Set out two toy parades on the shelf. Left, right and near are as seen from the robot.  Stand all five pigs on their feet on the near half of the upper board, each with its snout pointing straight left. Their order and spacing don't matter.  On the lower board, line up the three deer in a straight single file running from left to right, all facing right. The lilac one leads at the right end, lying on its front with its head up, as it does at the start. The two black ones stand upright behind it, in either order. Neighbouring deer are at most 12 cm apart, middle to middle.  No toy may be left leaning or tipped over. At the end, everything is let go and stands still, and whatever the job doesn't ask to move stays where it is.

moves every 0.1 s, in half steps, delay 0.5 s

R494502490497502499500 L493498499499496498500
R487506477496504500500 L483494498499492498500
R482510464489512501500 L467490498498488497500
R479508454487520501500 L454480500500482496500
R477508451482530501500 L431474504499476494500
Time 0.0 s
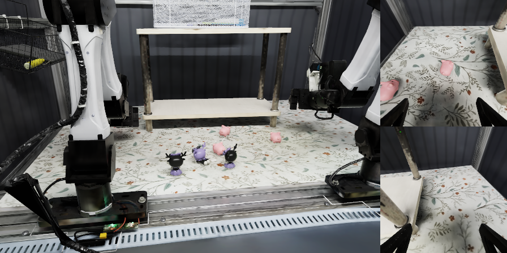C521 R597563469503533594600502496094 L432571456472544585596507528094

R482518446478538501500 L421466510501472493500
R476526449473548501495 L412474510499468489495
R473522460476558502495 L412484506495466487495
R467514461485560502490 L419492502491466484490
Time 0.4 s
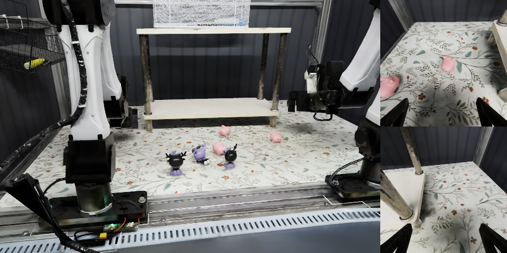C521 R591564464504538592600502495094 L428573454469549582594507532094

R470520455487560498491 L427496500489468483492
R493522454493552495495 L445502496489474488495
R501520452498546492492 L453508494487476489492
R503516452502540492495 L460514490485478490495
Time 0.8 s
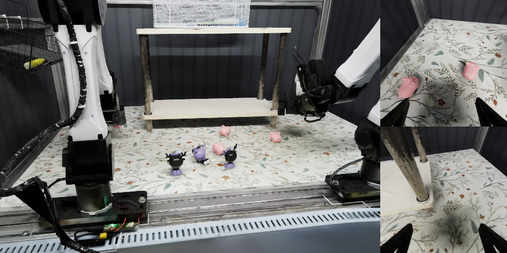C521 R582567458513548587599502484089 L417571455460551576590503544090

R496514456504534491500 L459508493487478489500
R498506464505530493500 L463504495491480491500
R508504473507526492500 L469504497493484495500
R512504477507520492500 L475510496495488498500
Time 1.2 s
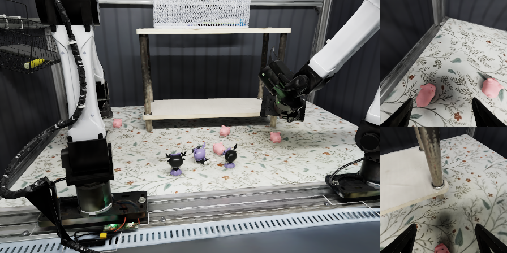C521 R573570452528555579594502466078 L408570455455557569584499555079

R513504482506516490500 L477510496496490500500
R510502485506512490500 L478504498497490499500
R508498489508510489500 L479500503498492501500
R508498493508508489500 L478500505501492502500
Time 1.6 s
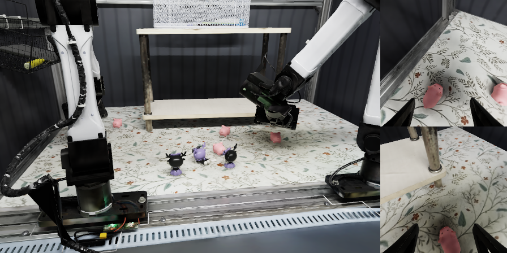C521 R568574447536556575589502455075 L403572455454563563579497561077

R511500496507506487500 L479504507501494502500
R512500498507504487500 L480506509502494503500
R512494500507504487500 L483498510502494503500
R510490501508502489500 L484488513505496504500
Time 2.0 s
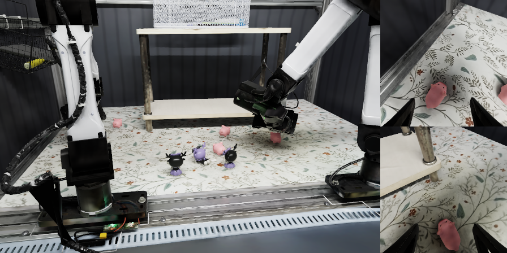C521 R567577444539556573587502451075 L402574454454565560578497562077

R510488501508502489500 L484482513507496505500
R510486501507502487500 L484482513507496505500
R512488500507502487500 L484482513507496505500
R513488499507502487500 L485484510505496504500
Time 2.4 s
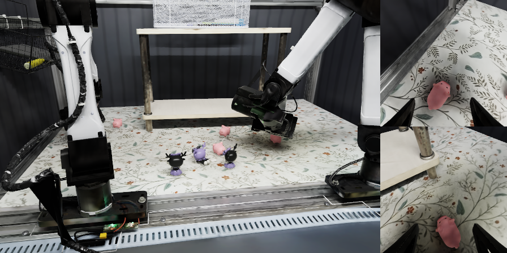C521 R567579444541556572586502450075 L401577453454567558578498563077

R511488499505502488500 L485486510505496504500
R509490500502502492500 L488490507502496503500
R504494500 L492496502
hold
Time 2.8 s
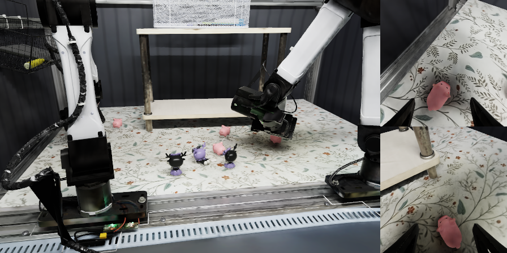C521 R567579444541555572586502449075 L401577454454566559577498563077

hold
hold
hold
hold
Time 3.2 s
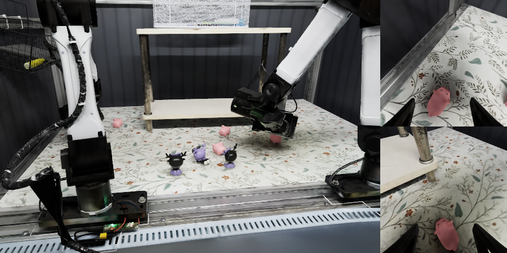C521 R568578444544552573586500449075 L400575455452564560577498564077

R500518504 L497518502499498498500
R502534508 L493536504499496498500
R506544510500502500500 L490544506
R508546510 L488540507503494501500
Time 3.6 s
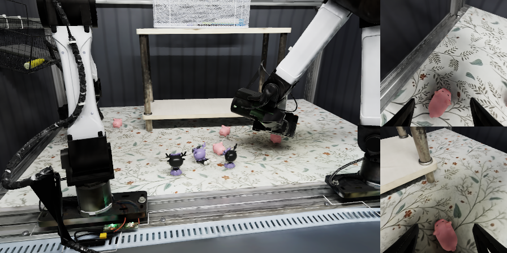C521 R568578444544552573586499449076 L399575455451564559576498565077

R510536506500502500495 L490520510505496502495
R508528502500502500495 L492508511508496502495
R507518501501500502490 L496500509508498502490
R509514500500500500492 L498498508506500503492
R511510499500500500490 L498498505505500502490
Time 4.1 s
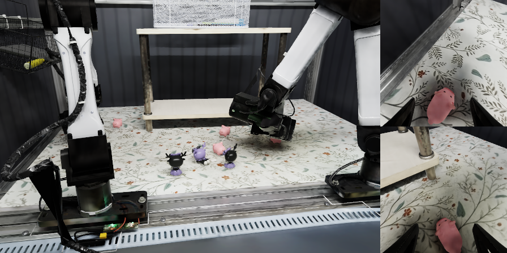C521 R568584445545552573586499448075 L398583455451567556575500566076

R511510499497500499491 L499500503503500501491
R511510496496500497490 L500500500503500501490
R513510495496500497490 L500500500503500501490
R513510495496500497490 L500500500503500501490
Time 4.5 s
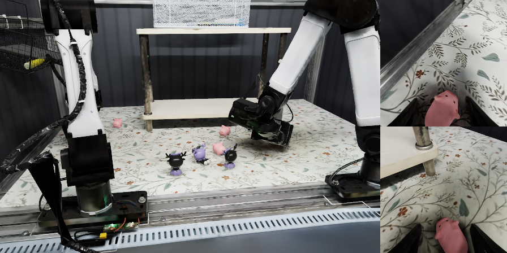C521 R567586446545551573585500448064 L397584456450565557574499567066

R513510495496500497490 L502502499500500500490
R511508496496500497490 L501502497500500500490
R505504497497500499490 L503502496500500500490
R502502499498500501490 L503502496500500500490
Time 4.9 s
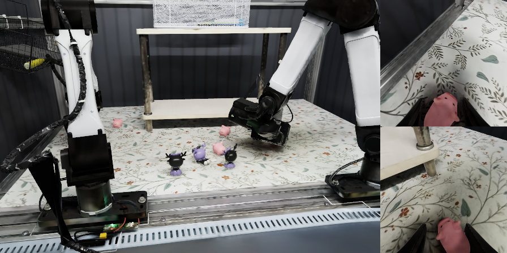C521 R567586446544551574585501448050 L397584456450565557574498567051

R500502500500500500490 L503502496499500498490
R497492499498494501490 L503502494497500499490
R497482499497490502490 L503498494497498499495
R493464499495482503495 L505496493497498499490
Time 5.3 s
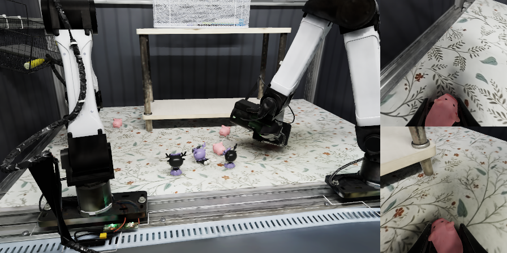C521 R569587445545551573585500448036 L397584457449564558574498567037

R484446500494476506495 L506492494497498499495
R468424504494468510495 L510488494497498499495
R456414504493462508505 L511484491497496499495
R463434502494468506500 L511484491497496499505
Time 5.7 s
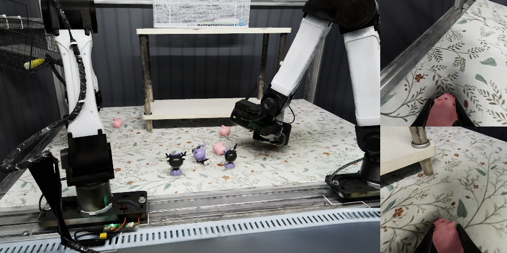C521 R569587445545551573586498449030 L397584457449564558574498567032

R465438499492468502500 L517480490
R462438494488466500500 L521476493500498500500
R458424494489464501500 L524472494500496500500
R452408497491462505500 L530468492
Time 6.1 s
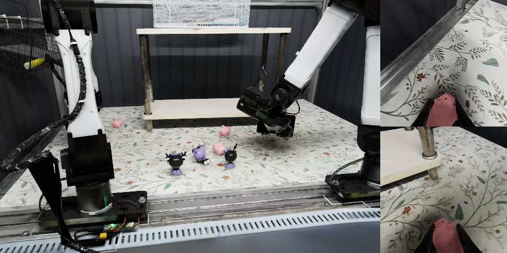C521 R567576445534554577592500460030 L397584456448564557572498569032

R449400499493462504500 L534466488500494500500
R450400496493460504500 L537468484500492500500
R452400497492460502500 L542470481500490500500
R454400496495460503500 L545474478500488500500
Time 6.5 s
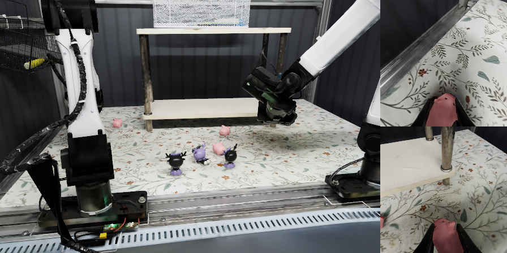C521 R564568444523557579597498474030 L399583455447565555571498570032

R456396495495458503500 L545478475499488498500
R460394497496458505500 L545480473499486498500
R462390498496458505500 L544482471497486499500
R462388498498458505500 L544486469498484501500
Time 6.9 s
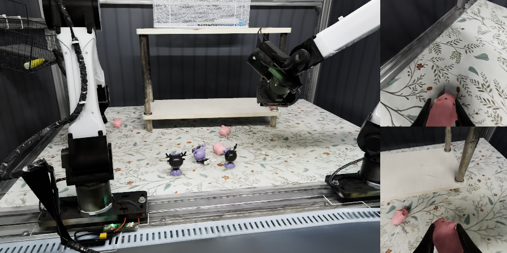C521 R559554444509559580600498491030 L404580454446564554569498572032

R464386497498456505500 L544490469498482501500
R465386499499456507500 L543492467498480501500
R468386500499456507500 L541492466498478501500
R467386502502454508500 L540488464498476501500
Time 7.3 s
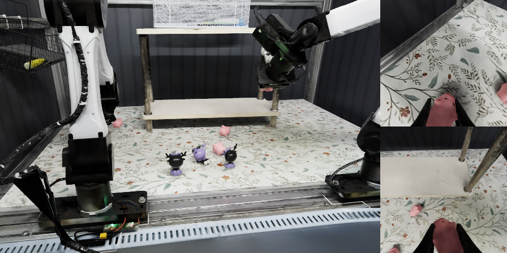C521 R554539445494562579599496510030 L412578451444565551565497576032

R466388505502452508500 L541484466498474501500
R466402505501454506500 L536480473499476503500
R462406510503450505500 L538476474499478503500
R460404511504446507500 L543480470499478503500
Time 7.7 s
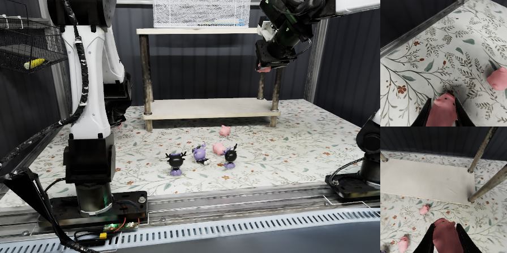C521 R551526447483563576597496525030 L419579448441565548561497579032

R464412509505452509500 L534484467496482505500
R460410515506448510500 L540486464496482505500
R456408520507444512500 L541488459494480506500
R460422515507454512500 L532490464492484507500
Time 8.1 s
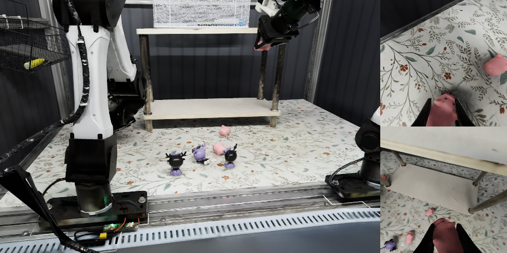C521 R549513450470563571591496541030 L427578445438566542553496584031

R455428518510450513500 L536496462490484508500
R451430518510444513500 L538498454489484509500
R442428536511438517500 L541500454489486509500
R442434544512436518500 L538502456489488509500
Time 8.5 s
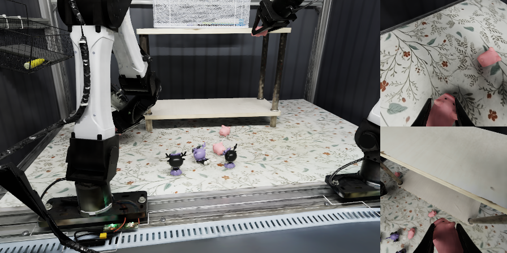C521 R547503456457564564582497557030 L435577443436565539547493588031

R437452535512432518500 L517502461490488510500
R435462527511432519500 L506502465490490510500
R447466504510448517500 L498498471490494510500
R452472497510458517500 L496496477490498510500
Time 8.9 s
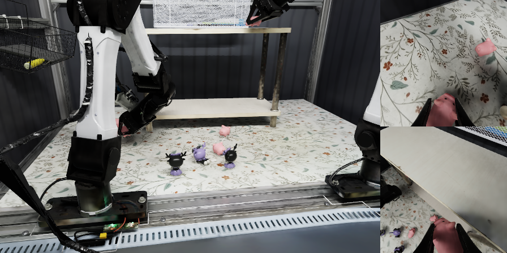C521 R543496465445562556570498572030 L444577440434566537543492590031

R457476489509466516500 L495496482490500510500
R461470499510470517500 L497498481488502511500
R469470497509478516500 L495496482488502511500
R473478492508482514500 L495498482488502511500
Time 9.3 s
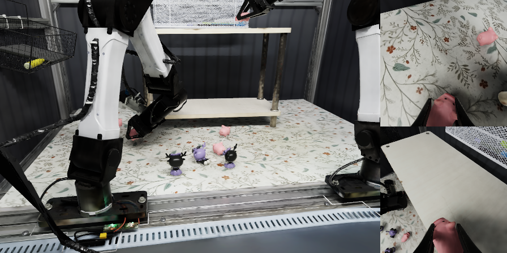C521 R536497477429559540549500587030 L447579437433567533538492592031

R478478489507486512500 L495498482488502511500
R478476489507488512500 L496500484488502511500
R481476490507490512500 L494504485490502510500
R483478489508490514500 L494506485491502512500
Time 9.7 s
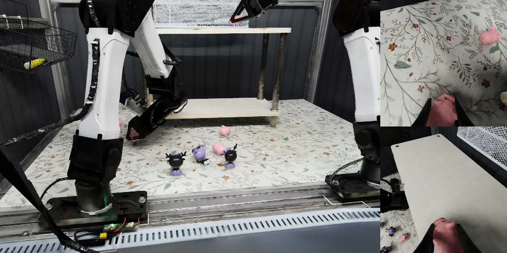C521 R532498479425557534541500591030 L448580437433567533537492592031

R484480488507490512500 L494510485491502512500
R487478484506490510500 L493508483490502510500
R490482483503492510500 L494508481490502510500
R492486482502492508500 L493508479488502511500
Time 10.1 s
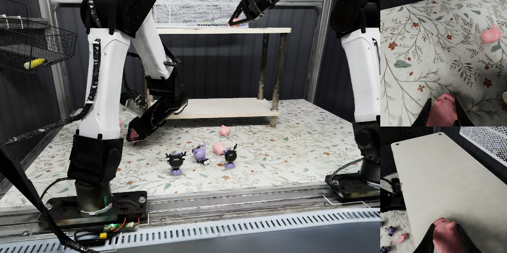C521 R532500479425557533540500592030 L448581437433567532537493593031

R492486482502494508500 L492508477488502511500
R491484480501494506500 L491506475486502512500
R493484479498494505500 L492500477488502511500
R494484481498494505500 L492500477488502511500
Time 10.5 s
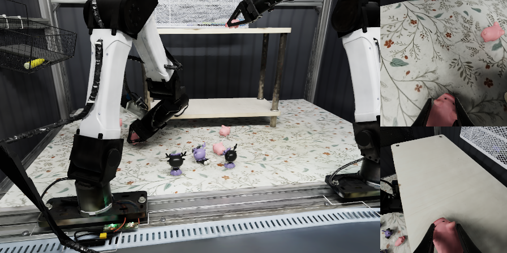C521 R530500480423554533538499592030 L448582438433566533537491593031

R494484481498494505500 L492500477488502511500
R494484481498494505500 L492500477486504512500
R495486482498494505500 L490500478488502511500
R497486483498494505500 L489500481489502509500
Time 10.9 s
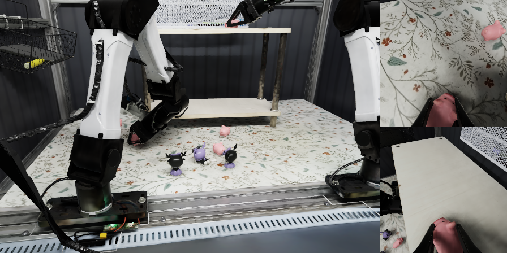C521 R530500480422553533538498592030 L448583438433566533537491593031

R498486485500496504500 L492498486492500507500
R499486489 L495498491495500503500
R501488493 L498498497
R501488497
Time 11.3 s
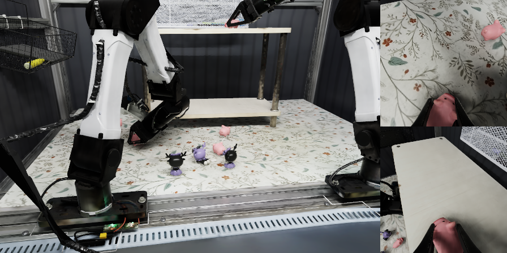C521 R530500480422553533537498593030 L448583437432565532538493592031

R500488500
R498488501
R499488503
R499490503
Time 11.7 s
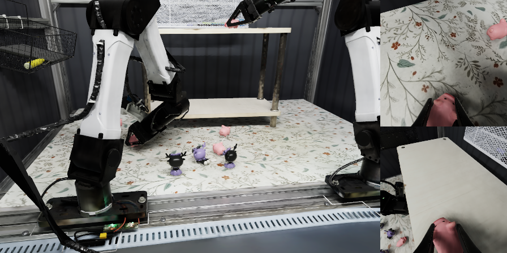C521 R530500478421553530536500593030 L447583435430564530538498593031

R499490503
R499492503
R499494503
R499496503
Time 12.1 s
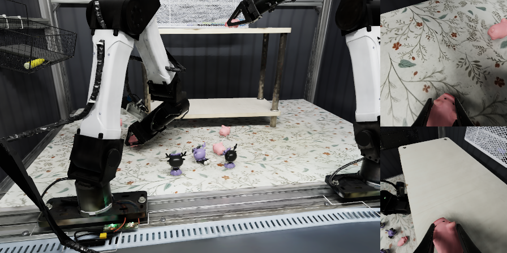C521 R530500477420552530536500593030 L447583434430564530538498593031

hold
hold
hold
hold
R501510502497498499500 L501500506502512499500
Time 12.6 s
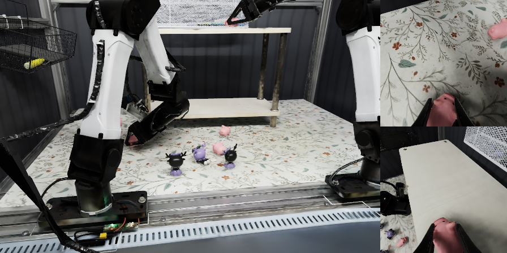C521 R530498478420551531536499593030 L447583434430564530538498593031

R503518501 L500500509502522499500
R502518499 L498500505500524500500
R499516498 L500498504501520497505
R499504498500496500514 L504504507501514497500
R499504498500496500512 L504510507501508497500
R499502498500496500522 L503510505501504497500
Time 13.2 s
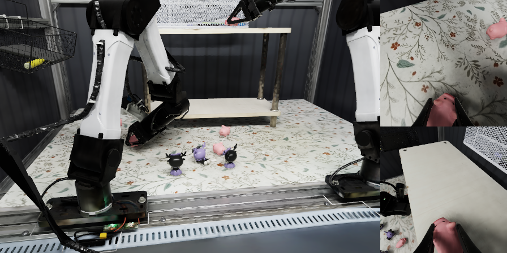C521 R530499478420551531536500593030 L447584435431564534542498591030

R499500498499498498515 L503510501
R502494499499498498508 L501508497498502497514
R503490498 L500508496498502497512
R507486496 L499506494496502497523
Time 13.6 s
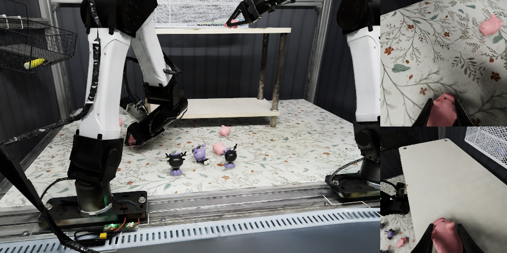C521 R530500477420551530535500594041 L447583436433563538548498588030

R510492497 L499504494496502497515
R524492486 L499490494496506497508
R537490480 L500474496499512498500
R552496462494500497507 L502460495501518497500
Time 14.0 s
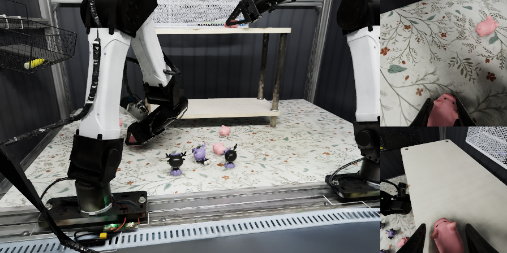C521 R530498477419550530534499594056 L447583437433563539548497587042

R562488443496498497507 L504450500503524498500
R553484439 L506458503503522498500
R547490433501492497508 L507464505502528499500
R544512430497488495508 L509464504502534499500
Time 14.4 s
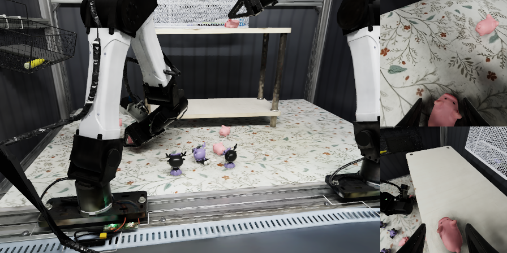C521 R533495475419551530535499594057 L447582436434563540551500586057

R540530439492486493500 L509466504502534499500
R535538435491480491507 L510460510503538498510
R530544426492474490507 L512458514505542497510
R521544431491474491500 L513466511505538497506
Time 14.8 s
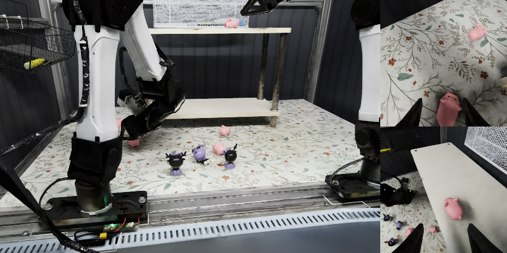C521 R541490467419550531535497594065 L447576436437562547559499581057

R516550425492470490500 L517464514508542498510
R509554422492466490500 L520464516508546498510
R506552433491470491500 L517470514508540498505
R500556434492470490500 L519466517510542497510
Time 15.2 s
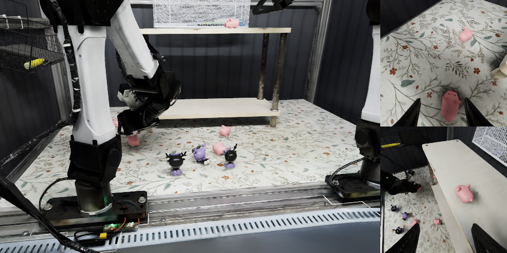C521 R547493458419553525528497596076 L447571435444562556572501570066

R492562431492466490500 L523468521510544497510
R491560434492470490500 L521470518510542497506
R479562434493468492500 L522468520511544496500
R473566435493468492500 L525468520513546495500
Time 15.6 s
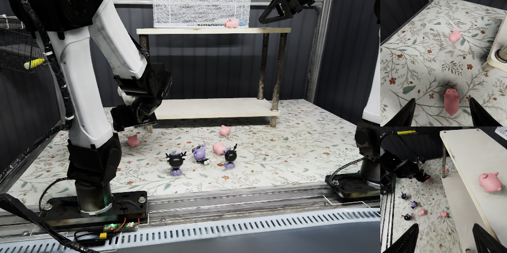C521 R550500448419557513514497599076 L447567434455561565583502556075

R474562441494470494500 L524470519513544495500
R470564450496472493500 L528470521516548496500
R468566454499472494500 L528468521516550496500
R470562457499476494500 L528468521518546495500
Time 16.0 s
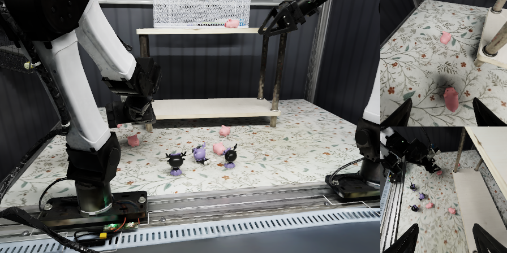C521 R548508440420560502500497600076 L447565435466561571591503541085

R466566459498476492500 L530466522519550494500
R464568463500476491500 L532466521519552494500
R466566468500478491500 L529466520520548496500
R463572470500478491500 L532464521522552495500
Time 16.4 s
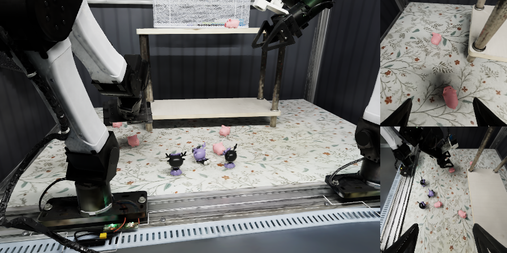C521 R543517432422562489485498599076 L447565435479562576597502525085

R459578475499476489500 L532464521522554495500
R461576476496478489500 L528464521523550496500
R458584478495478487500 L531468519523552496500
R458590478495476487500 L531472519523556496500
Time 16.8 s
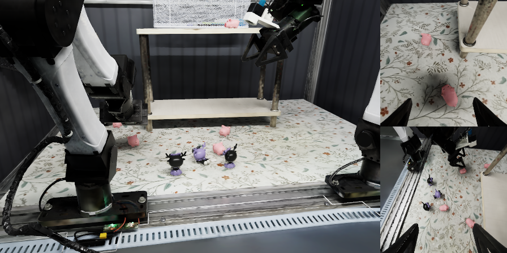C521 R537525425425563479472497596076 L448566436493563578600500508085

R461584478496478489500 L528472517521552497500
R458588478496476489500 L528470517523552496500
R458590478496474489500 L529466518526556497500
R461584478496476489500 L525462520528552496500
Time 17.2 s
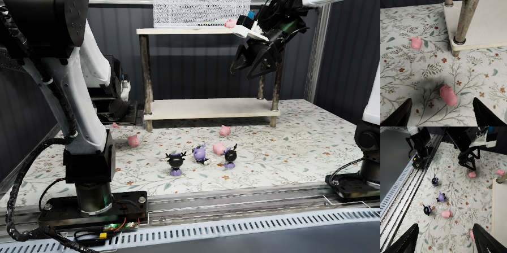C521 R529534420429564471459495591076 L449566436511561578599498488085

R461588478497472486500 L523460524528554496500
R457584480499470489500 L524460523530556497500
R462572485500472491500 L522462520528552496500
R464574484500468491500 L521472513525556495500
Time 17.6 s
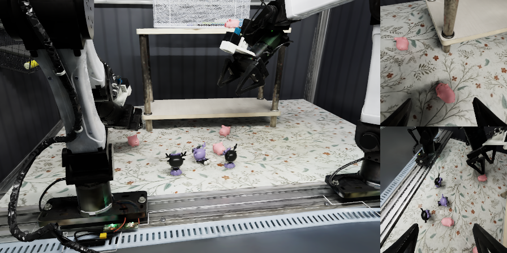C521 R522542418433565464449495586076 L450570435525562575596495473085

R468572483500466491500 L521476509522558495500
R477562483499472489500 L518476508522550495500
R488564479495476487500 L523480504522546495500
R497558479495480487500 L525484500521542493500
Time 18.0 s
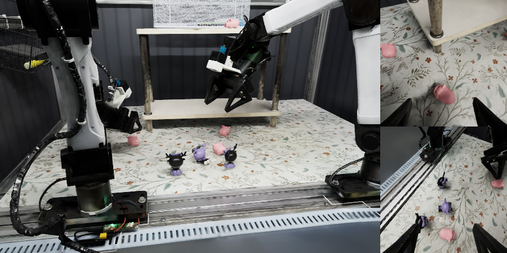C521 R513554415440566455437496577076 L450570437539559571589494455085

R497556481495482487500 L520486503518538492500
R501554481494484485500 L515484503517534490500
R505546481491488484500 L514476504518526492500
R511540483491492484500 L516478505517520490500
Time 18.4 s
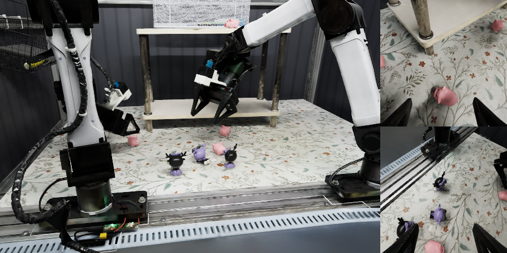C521 R507561414446567449427493568076 L451572438553557563579495438085

R514538483491494484500 L516482505517516489500
R514538483491496484500 L514488508515514490500
R511542483491496484500 L513488511515512490500
R511546483491496484500 L510486515517512490500
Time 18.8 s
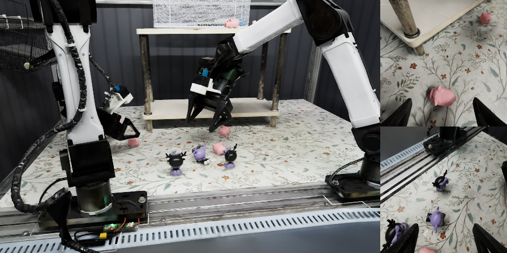C521 R504566413449567446422491562076 L452574437561557556570495428085

R511546483491498484500 L509482516517510490500
R514542483491498484500 L510478517519510489500
R518540483490498483500 L508470518519508489500
R520540482489498481500 L508468518519508489500
